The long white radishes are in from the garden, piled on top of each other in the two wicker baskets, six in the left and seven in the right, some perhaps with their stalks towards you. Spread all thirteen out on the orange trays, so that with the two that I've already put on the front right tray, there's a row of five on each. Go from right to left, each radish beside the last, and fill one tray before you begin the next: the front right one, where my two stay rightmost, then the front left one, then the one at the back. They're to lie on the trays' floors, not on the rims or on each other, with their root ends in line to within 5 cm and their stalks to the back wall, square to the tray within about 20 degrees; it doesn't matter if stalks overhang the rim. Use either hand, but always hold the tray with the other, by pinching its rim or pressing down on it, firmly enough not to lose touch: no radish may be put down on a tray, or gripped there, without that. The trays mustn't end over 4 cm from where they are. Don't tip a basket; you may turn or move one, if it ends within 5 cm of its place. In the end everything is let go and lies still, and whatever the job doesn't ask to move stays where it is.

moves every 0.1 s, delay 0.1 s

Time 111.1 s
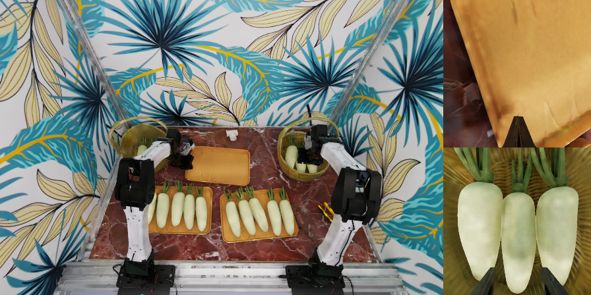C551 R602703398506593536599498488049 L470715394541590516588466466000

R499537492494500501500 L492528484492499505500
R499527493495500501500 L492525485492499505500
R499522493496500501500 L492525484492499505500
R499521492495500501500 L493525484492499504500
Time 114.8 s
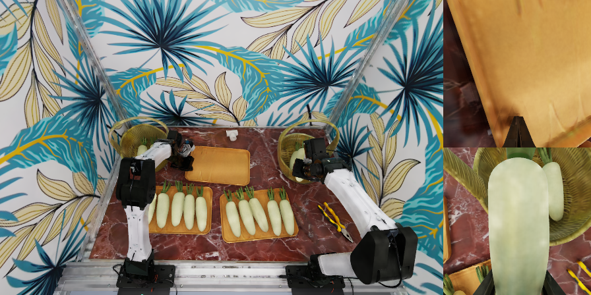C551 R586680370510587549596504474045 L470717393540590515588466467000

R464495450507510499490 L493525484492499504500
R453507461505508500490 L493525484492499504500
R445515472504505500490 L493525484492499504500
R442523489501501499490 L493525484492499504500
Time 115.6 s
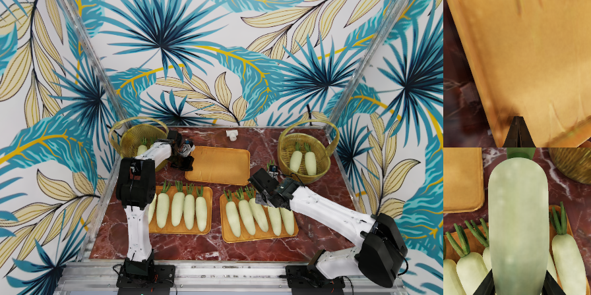C551 R551692348510589544598498483045 L470717393540590515588466467000

R455505569490491503490 L493525484492499505500
R464507568488494502490 L493525484492499505500
R471509559487495500490 L493525484492499504500
R477508543489496499490 L493525484492499504500
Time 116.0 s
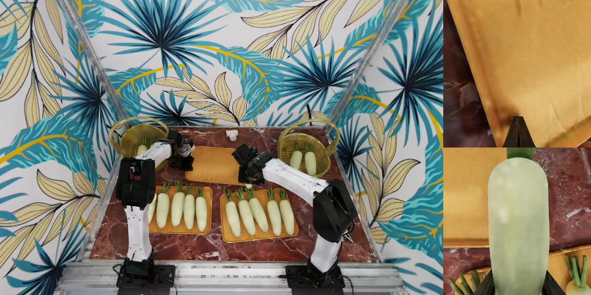C551 R534697373505594535599499488045 L470717393540590515588466467000

R483507534492497499490 L493525484492499504500
R491511519495498498490 L493525484492499504500
R496516512498499499490 L493525484492499504500
R501516502 L493525484492499504500
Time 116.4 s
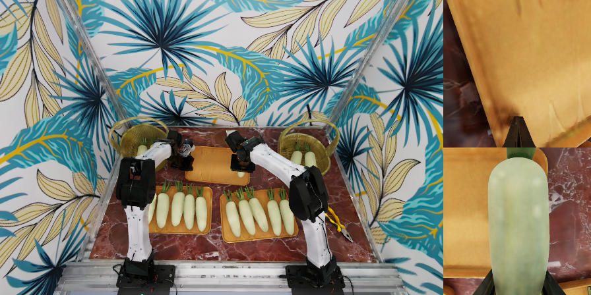C551 R528701385503596529599499490045 L470717393540590515588466467000

R503513501499500498490 L493525484492499504500
R503509500 L493525484492499504500
R502504502 L493525484492499504500
R502503502 L493525484492499504500
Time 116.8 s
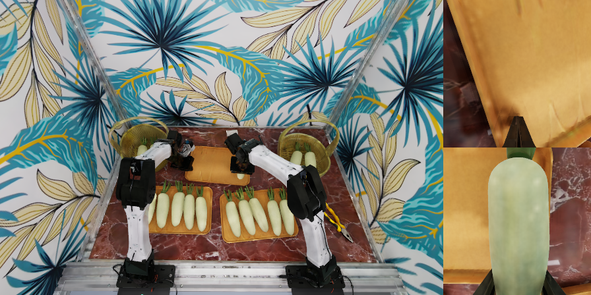C551 R528704385504596527599499490045 L470717393540590515588466467000

R502503502 L493525484492499504500
R502503502 L493525484492499504500
R502503502 L493525484492499504500
R502503502 L493525484492499504500
R501502502 L493525484492499504500
L493525484492499504500
R501499502 L493525484492499504500
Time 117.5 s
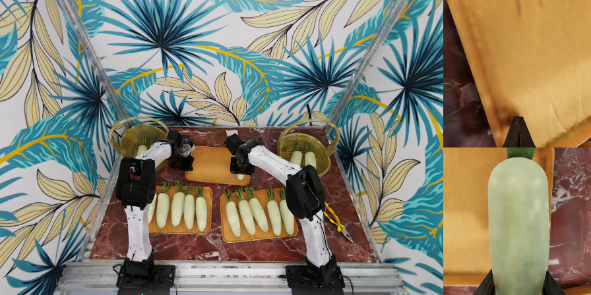C551 R528705385505596527600498490045 L470717393540590515588466467000

R501498502 L493525484492499504500
R500498501 L493525484492499504500
R500498501 L493525484492499504500
R500498501 L493525484492499504500
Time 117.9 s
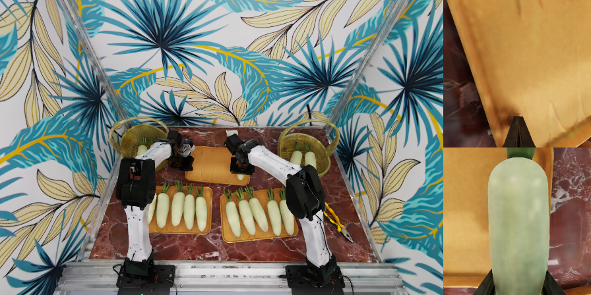C551 R528706385505596527600497490045 L470717393540590515588466467000

L493525484492499504500
L493525484492499504500
L493525484492499504500
L493525484492499504500
L493525484492499504500
L493525484492499504500
L493525484492499504500
L493525484492499504500
R499504503501500501490 L493525484492499504500
R499509506502500501490 L493525484492499504500
R499516506 L493525484492499504500
R500524504 L493525484492499504500
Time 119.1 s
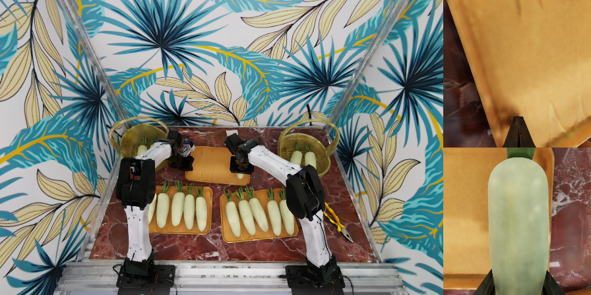C551 R527705387504596529600499490045 L470717393540590515588466467000

R503530500 L493525484492499504500
R504532497 L493525484492499504500
R504525495 L493525484492499504500
R504519496498500499490 L493525484492499504500
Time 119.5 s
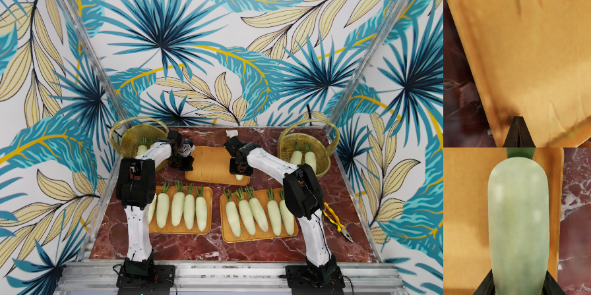C551 R527711388504595530599499490045 L470717393540590515588466467000

R504516494497500499514 L493525484492499504500
R505515492496499498509 L493525484492499504500
R505515492496499498506 L493525484492499504500
R504514492496499498500 L493525484492499504500
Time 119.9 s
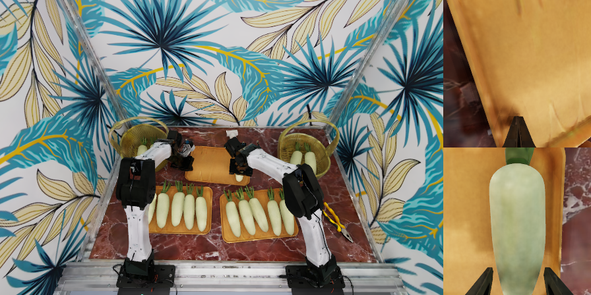C551 R527712388504595531599499490054 L470717393540590515588466467000

R504514492496500499500 L493525484492499504500
R504513493496500499500 L493525484492499504500
R504512493496500499500 L493525484492499504500
R503494491496500499500 L493525484492499504500
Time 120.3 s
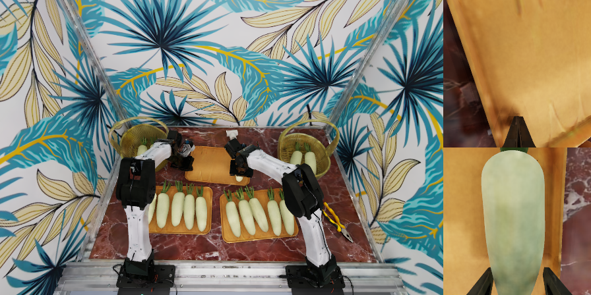C551 R528714387505595530599498490053 L470717393540590515588466467000

R503476488496500498500 L493525484492499504500
R503456487 L493525484492499504500
R501438490500500500500 L493525484492499504500
R507433496505498503500 L493525484492499504500
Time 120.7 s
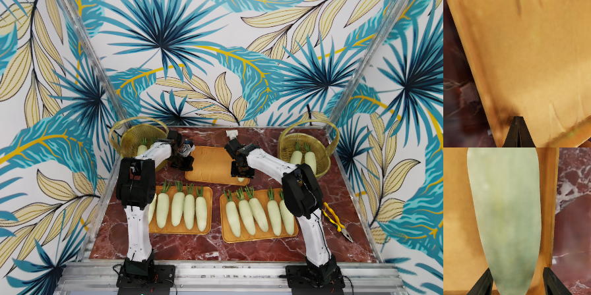C551 R530712385508597525599494490053 L470717393540590515588466467000

R514433498509497504500 L493525484492499504500
R533439502514495504509 L493525484492499504500
R549449504516494503509 L493525484492499504500
R568455507519495502506 L493525484492499504500
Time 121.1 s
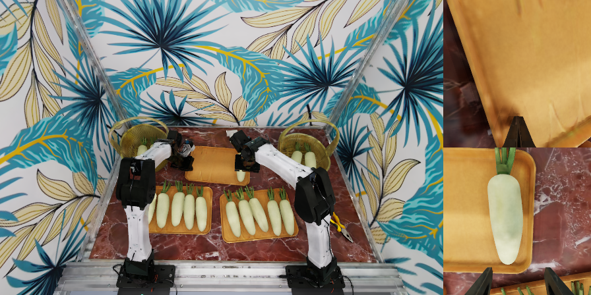C551 R535697384505595531600497493058 L470717393540590515588466467000

R573452512522495503500 L493525484492499504500
R573453515525495502500 L493525484492499504500
R570455517527494502500 L493525484492499504500
R565469518526495500500 L493525484492499504500
